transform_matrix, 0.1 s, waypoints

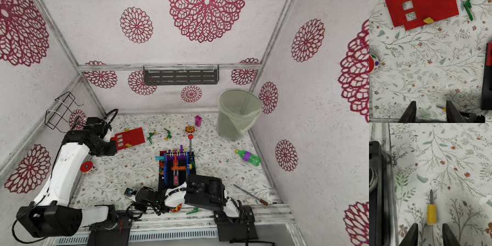R 95 208 31, 21 77 -60, 96 -27 0, 30. L 269 303 232, 31 0 -95, 2 -100 1, 34. Camera -116 -46 884, 65 -3 -76, -4 -100 0
right matrix: 0.163 0.963 0.213 0.095 0.577 -0.268 0.772 0.208 0.800 -0.003 -0.599 0.031; gripper: 0.030
left matrix: 0.950 0.020 0.312 0.269 0.022 -1.000 -0.004 0.303 0.312 0.011 -0.950 0.232; gripper: 0.034

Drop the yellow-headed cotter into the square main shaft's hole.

right matrix: 0.151 0.965 0.212 0.101 0.589 -0.261 0.765 0.220 0.794 0.009 -0.608 0.017; gripper: 0.031
left matrix: 0.949 0.021 0.315 0.269 0.024 -1.000 -0.003 0.303 0.315 0.010 -0.949 0.232
